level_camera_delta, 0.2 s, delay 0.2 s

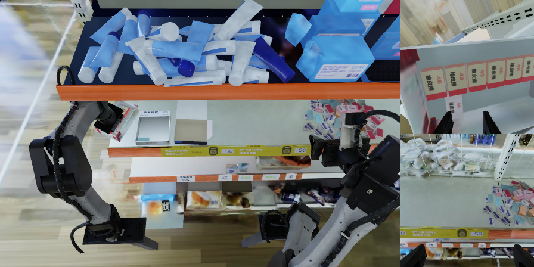R 370 562 309, 1 50 86, 100 -5 2, 93. L -319 777 479, -1 97 26, 45 -22 86, 33. Camera 824, 1 87 49, 100 -1 0

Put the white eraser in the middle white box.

L500500497494495501499
